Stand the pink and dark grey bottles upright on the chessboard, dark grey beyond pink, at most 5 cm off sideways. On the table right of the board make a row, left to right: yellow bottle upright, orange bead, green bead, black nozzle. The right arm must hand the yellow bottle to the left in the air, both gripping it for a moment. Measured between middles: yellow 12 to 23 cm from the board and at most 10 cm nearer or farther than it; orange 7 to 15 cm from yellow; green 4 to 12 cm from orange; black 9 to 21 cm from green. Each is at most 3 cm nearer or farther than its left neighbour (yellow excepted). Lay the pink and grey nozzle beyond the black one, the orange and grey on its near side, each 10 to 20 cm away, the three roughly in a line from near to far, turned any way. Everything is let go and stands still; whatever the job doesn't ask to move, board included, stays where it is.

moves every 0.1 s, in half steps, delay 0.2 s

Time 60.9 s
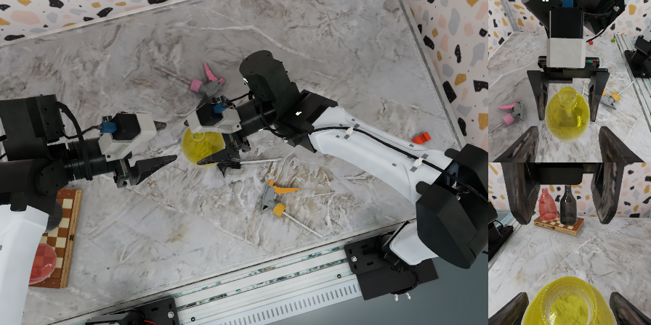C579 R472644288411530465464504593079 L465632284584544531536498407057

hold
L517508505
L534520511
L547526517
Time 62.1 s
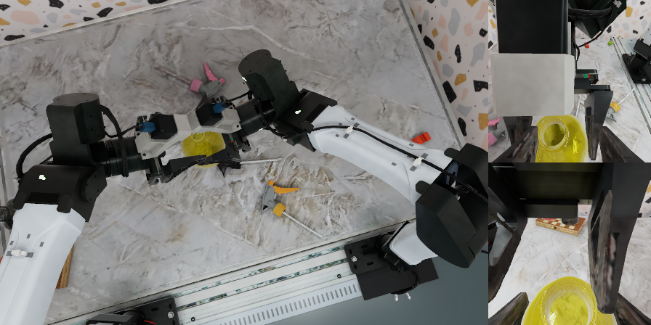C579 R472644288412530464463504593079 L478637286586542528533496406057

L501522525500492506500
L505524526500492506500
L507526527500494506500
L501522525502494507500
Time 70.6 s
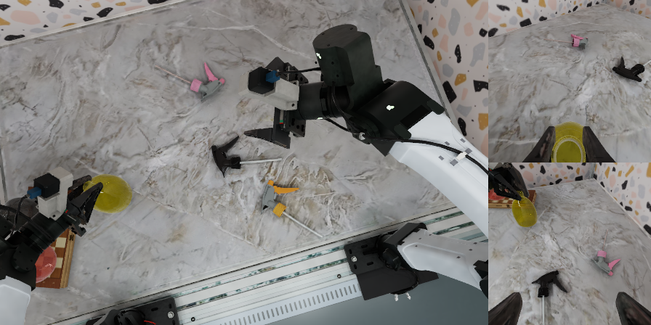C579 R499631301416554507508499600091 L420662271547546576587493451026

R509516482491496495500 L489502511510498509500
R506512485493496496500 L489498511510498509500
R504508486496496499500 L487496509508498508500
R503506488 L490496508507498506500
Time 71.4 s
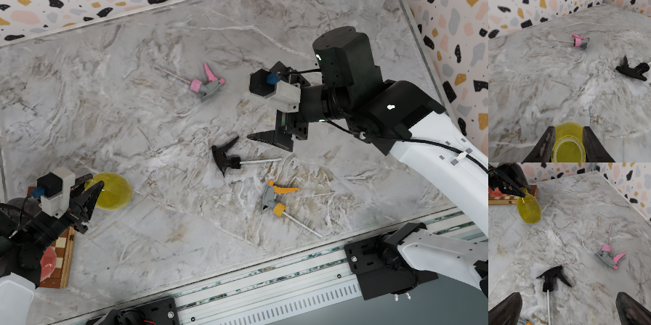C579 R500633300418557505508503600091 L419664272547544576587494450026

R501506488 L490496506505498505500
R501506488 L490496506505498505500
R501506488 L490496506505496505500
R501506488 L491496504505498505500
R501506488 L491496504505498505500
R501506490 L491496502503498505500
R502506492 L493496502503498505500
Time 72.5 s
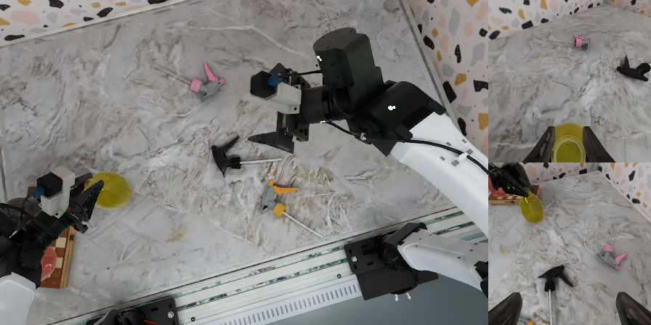C579 R500633299418557504507503600091 L419664273546544577587495450026

R501504498 L493496502503498505500
R501504498 L493496502503498505500
R501504498 L493496502503498505500
R501504498 L493498502503498505500
R501504498 L493496502503498505500
R501504498 L493496502
L493496502
L493496502
L493496502
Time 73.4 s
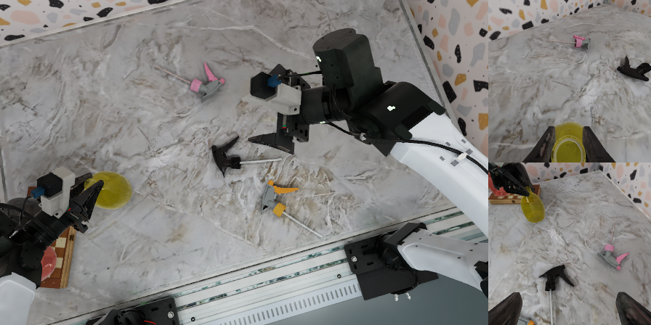C579 R501633299418557503506504600091 L419664273546544577587496450026

L493496502
L493496502
L496496501
L498496501
L498496501
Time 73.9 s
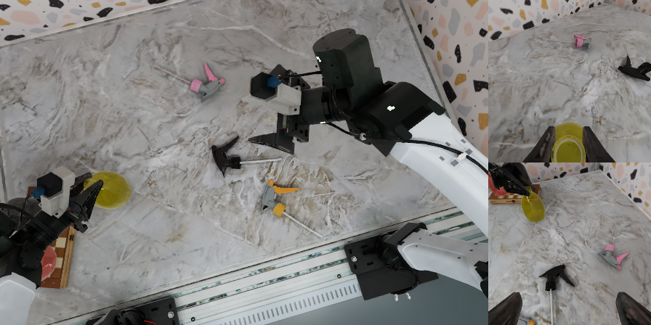C579 R501634299418557503506504600091 L419664273546544577587496451026

L498496501501500502528
L498496501501500502528
L500496500501500502517
L498496499
hold
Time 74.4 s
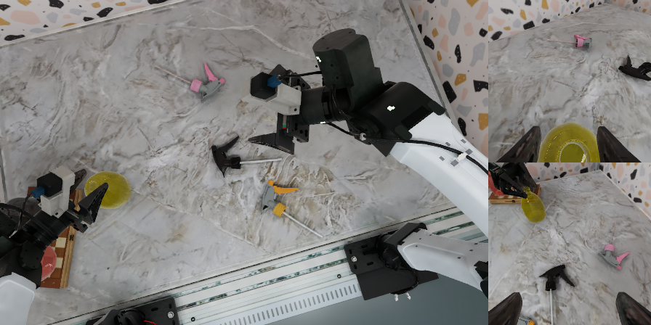C579 R501634299418557503506504600091 L419664273546544577587496451053

hold
R523506498499506498495 L494476490
R545512495495512495495 L489454480
R572516494496520493492 L483434473
R583516498496526493492 L481422470
R589520499496528491492 L491426464
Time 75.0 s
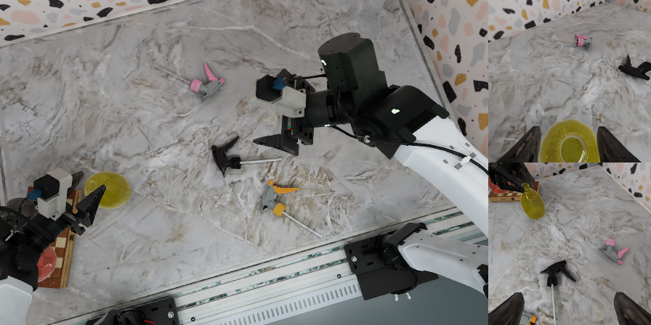C579 R504635298419558504509506599087 L417662271544545578588498452053

R591524502495530488492 L503444466498506491500
R593528502493530486492 L510456470498506491500
R593530500492530485492 L513464475499506489500
R566524499495522488493 L513470483500506492500
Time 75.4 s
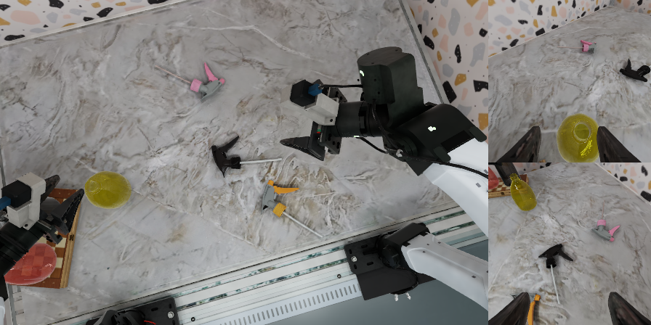C579 R518637297421560513522508597075 L412652268541546579589501453053

R567524497495520488500 L511472490504506493500
R573526497495522486500 L512478495503506495500
R590530497493526486500 L509480496505504495500
R567524497495520486500 L507478498505504495500
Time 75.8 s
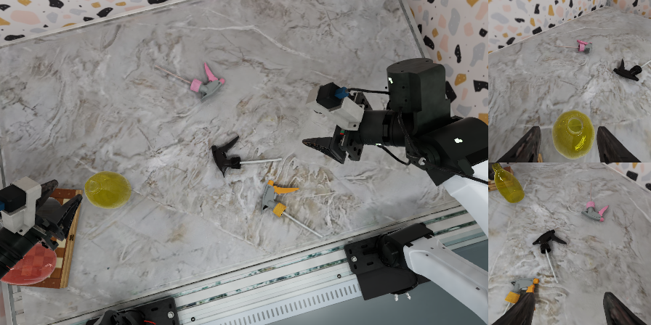C579 R529640296425563520533510594067 L413650266543547577588498452053

R568526495493518486500 L506478500505504495500
R574528493493520486500 L506478500505502495500
R591534491492524485500 L504478499505502495500
R569526492493518488500 L504478499507502496500
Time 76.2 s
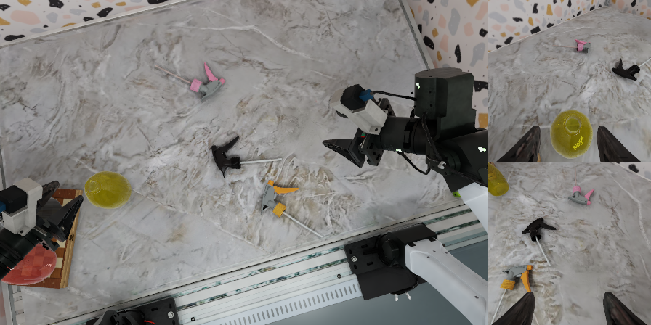C579 R541643296430567527544510589067 L413650265543547577588498452053

R565526489493516488500 L504478499505502495500
R572528488493518488500 L506478500505502495500
R588532488492522485500 L506480502505502497500
R563524488493516488500 L506478502505502497500
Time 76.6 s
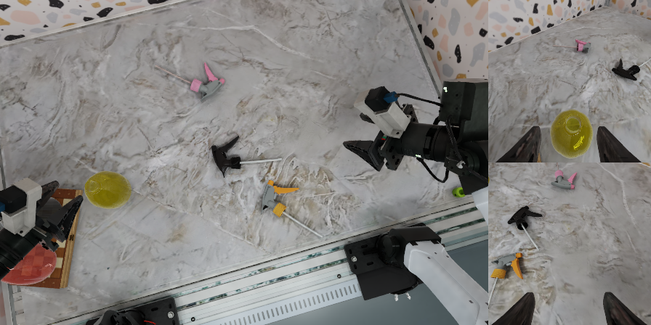C579 R552646295437570533555511583067 L413650265543547577588498452053

R562526486491514487500 L506478502505502495500
R571528484491516487500 L504480501505502497500
R589532485489522487500 L504480501505502497500
R564526486490514489500 L506480502505504497500
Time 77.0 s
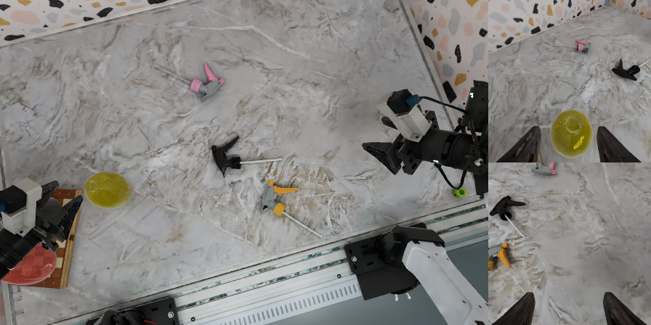C579 R563649294443573538564510576067 L413650265543547577588498452053

R560528483490512489500 L506480502505502495500
R567532483489514489500 L506480502505502495500
R585536484487520488500 L506480502505502495500
R562532486486514490500 L506480502505502497500
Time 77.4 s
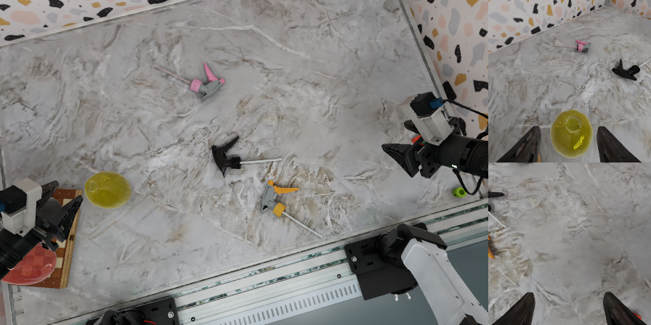C579 R575651294451576543573508568067 L413650265543547577588498452053

R560530483486512490500 L506480502505504497500
R569530483486514490500 L504480501505502497500
R588532482486522490500 L504482501505502497500
R564526486488514491500 L506486500505502497500
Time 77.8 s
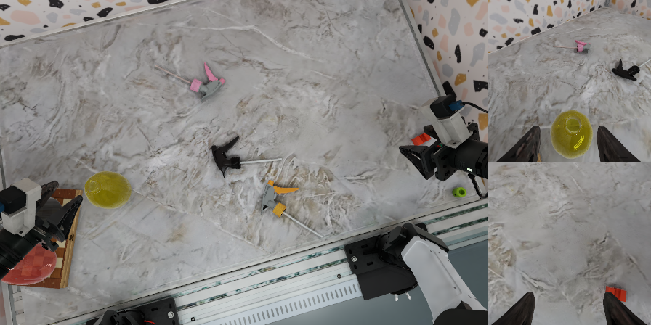C579 R585654293458579545580508560067 L413650265543546577588498452053

R563524490490514489500 L504486499505502497500
R570526492491516487500 L504486499503502497500
R583532493489520489500 L504486499
R569526496490516489500 L504488499
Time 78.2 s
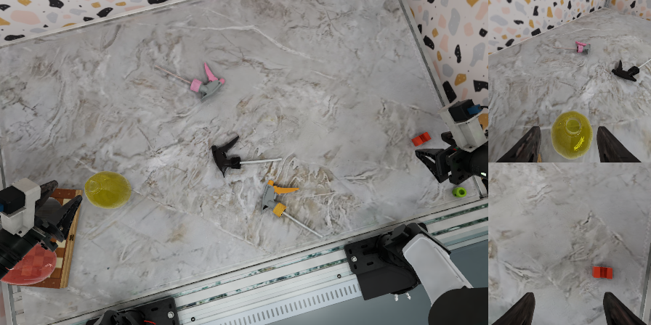C579 R596658291465582546586508551067 L413649265543546577588498452053

R548532505492510490500 L504486499
R537534510494506490500 L504486501
R530540512494508492500 L504486501
R525542507491508495500 L504486501
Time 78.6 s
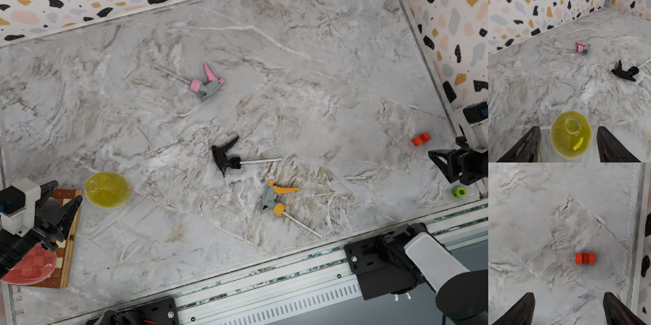C579 R605662291472584547590506544067 L413649265544546577588498452053

R521536506493508496500 L504486501
R520526503493508496500 L504486501
R512526503494506498500 L504488501
R508526502494506498500 L504492499
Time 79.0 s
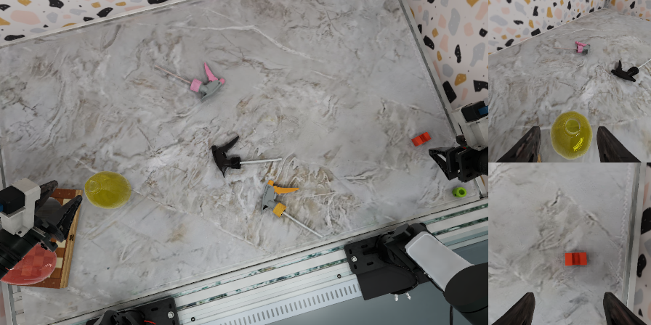C579 R608666293475585547591504542067 L413649265544546577588498452053

R503528503492506500500 L502496499
R501528504492504500500
R501526504492504500500
R502522501492504500500
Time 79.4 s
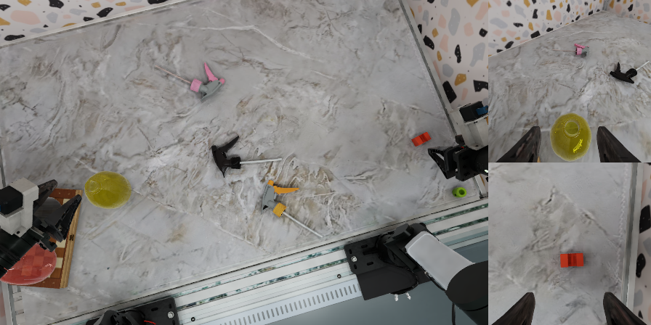C579 R608669294476585548591503541067 L414648265545545578587498451053

R501516498492504500500
R501512496494504500500
R501512496493502502500
R500514494491502502500
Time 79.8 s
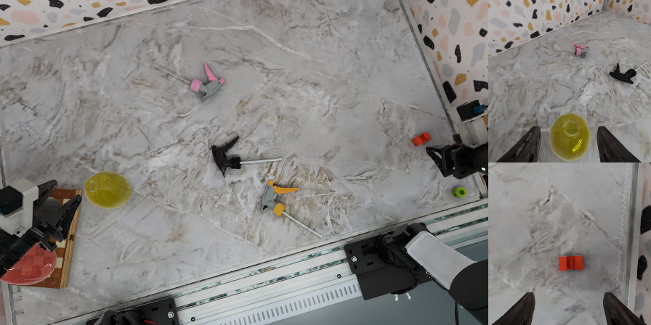C579 R608670295477585548591503541067 L414648265545545577587497451053

R502512494491502502500
R502512494493502502500
R502510494494502500500
R501510496494502500500
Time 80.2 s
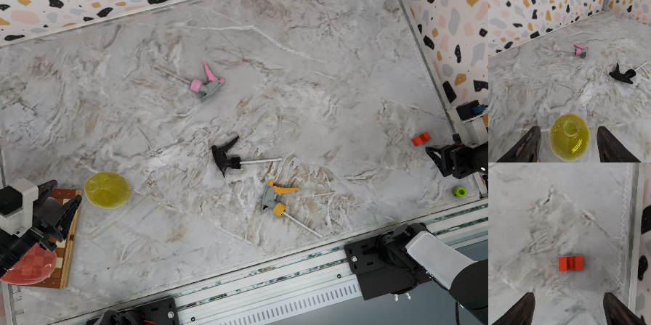C579 R608670295476585547591503541067 L414648265545544578587497451053

R501510496494502500500
R502510494494502500500
R500510494494502500500
R500510494494502500500
R500510494494502500500
R502510494494502500500
R502510494494502500500
R501510496494502500500
R501510496494502500500
R501510496494502500500
R499508496493502502500
R499508496493502502500
R499508496494502500500
R499504496
R499504498
R499504498
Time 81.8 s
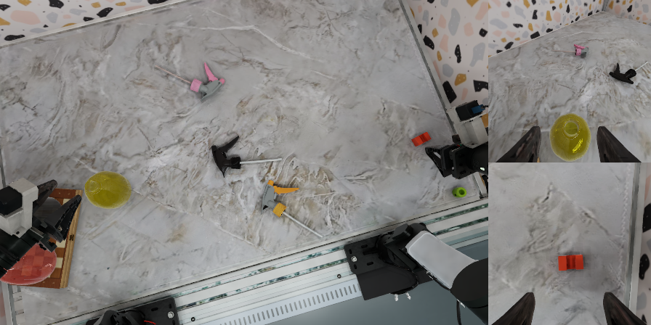C579 R609671295477585546592503540067 L414648265545544578587497451053

R499504498
R501504498
R501504498
R499504498
R498518508498496501500
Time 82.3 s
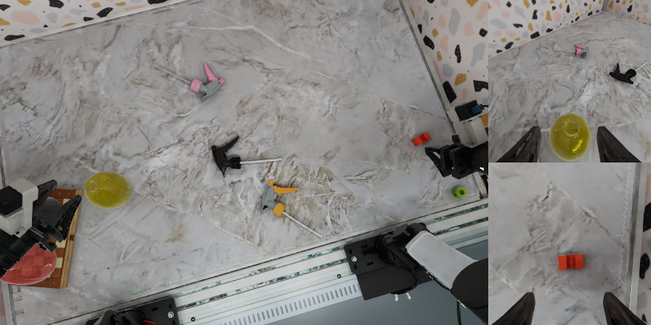C579 R609671295477586546592503540067 L414648265545544578587497451053

R495534517498490501500
R494546523498490501500
R493548527500490500500
R496540530502492499500
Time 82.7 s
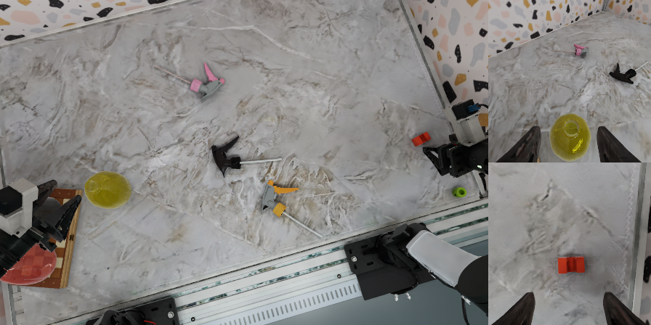C579 R608674296475586544591505542067 L414648265545544578587497451053

R497536532503494497500
R499530529
R500528525
R502522517
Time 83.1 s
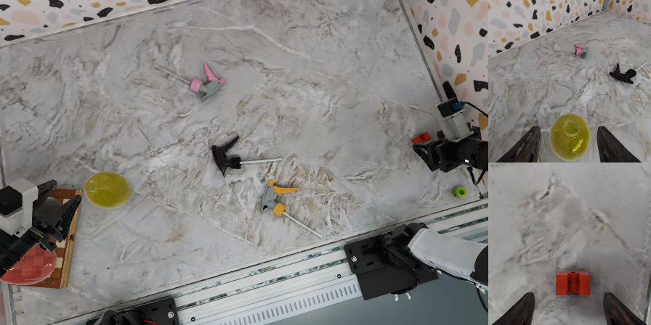C579 R606681300472586542589506546067 L414648265545544578587497451053

R503520511
R503512505501502498494
R503508503501502498494
R502506501500502500488
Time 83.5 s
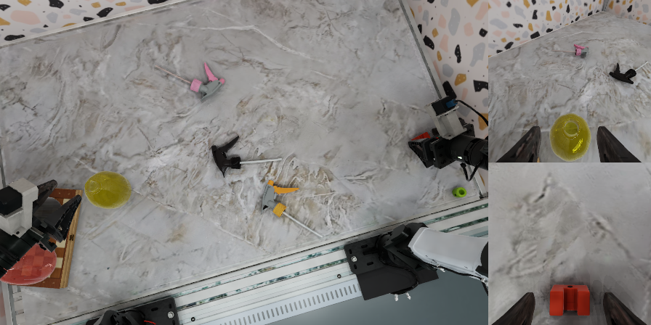C579 R606684302473586543588505546066 L414648265545544578587497451053

R502506501498502499488
R501506498498502499488
R501504498498502499488
R501504498498500501488
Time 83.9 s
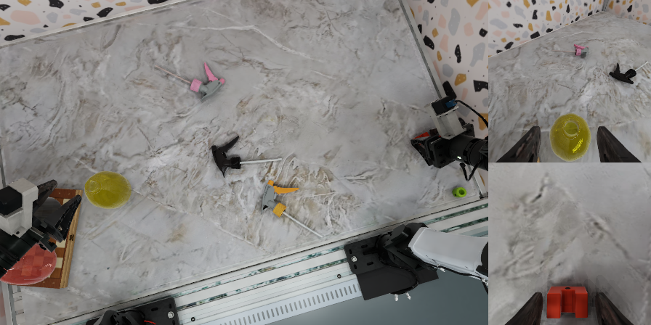C579 R606685302473586544589504546050 L414648265545544578587497451053

R500504500498500501488
R500504500498500499488
R500504500498500499488
R500504500498500499494
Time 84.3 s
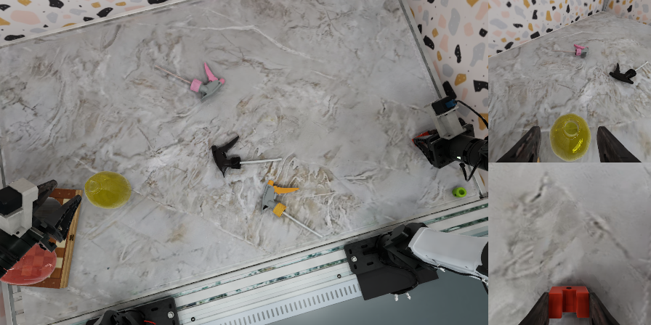C579 R606685302474586544589504546036 L414648265545544578587497451053

R500504500498500501494
R502482494498500501494
R503462490498500499504
R507430488
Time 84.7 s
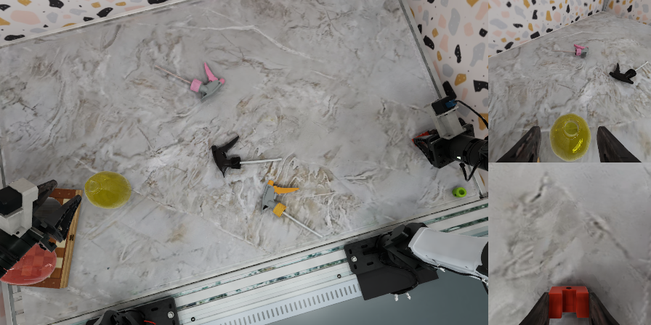C579 R606685302474586544589504546036 L414648265545544578587497451053

R512402485
R513406489
R509426484
R499462481
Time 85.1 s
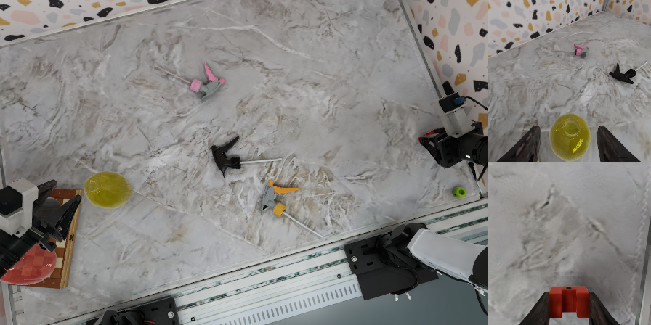C579 R607676301474586544589503546036 L414648265545544578587497451053

R496480484497498505500
R500484492
R504482499
R506482502
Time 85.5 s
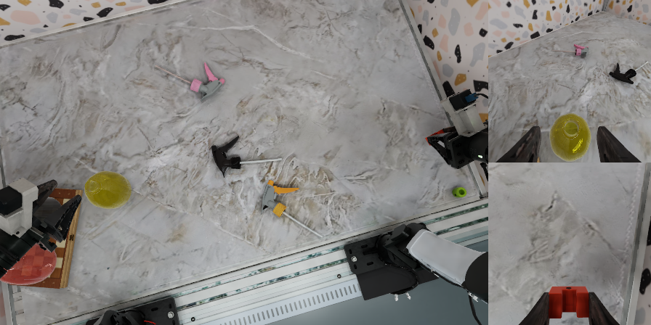C579 R607671299473587542589505546036 L414648265545544578587497451053

R507480504
R507480506
R507480506
R507480506
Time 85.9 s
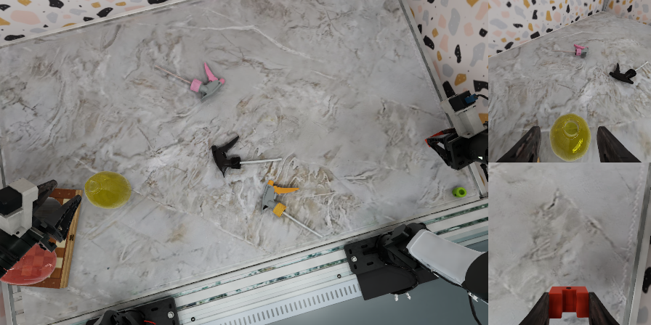C579 R607671299473587542589506546036 L414648265545544578587497451053

R507480506
R507480506505500497500
R507480506
R507482506
R505484505
R505484505
R505484503
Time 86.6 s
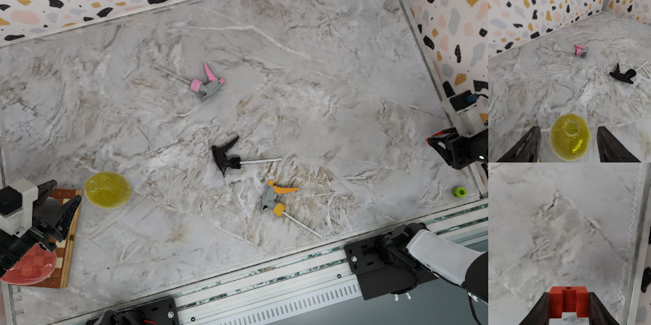C579 R607671299473587542589506546036 L414648265545544578587497451053

R505484503
R505484505
R507484506
R507484506
R507484506
R505486503
R505486503
R505488503
R503490503
R503490503
R479486501
R455484496504496499500
R428482491
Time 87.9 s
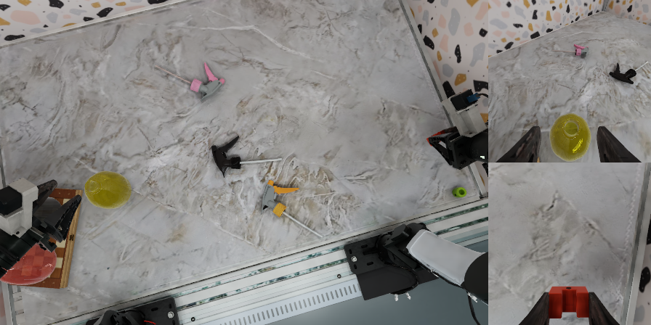C579 R607670299473587542589505546036 L414648265545544578587497451053

R410492482499496502500
R407498477495498503500
R437504481493504504500
R441504482491506502500
